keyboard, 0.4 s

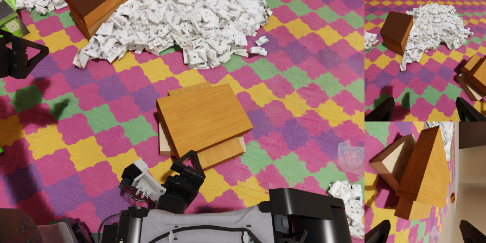R 48 563 158, 28 42 87, 29 -89 34, 92. L -268 388 341, 39 58 72, 90 -9 -42, 83. Camera 716, 7 90 44, 100 -8 0

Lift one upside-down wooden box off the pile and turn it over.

R> a7 f25 s5 i2 q2 l4 L> x1
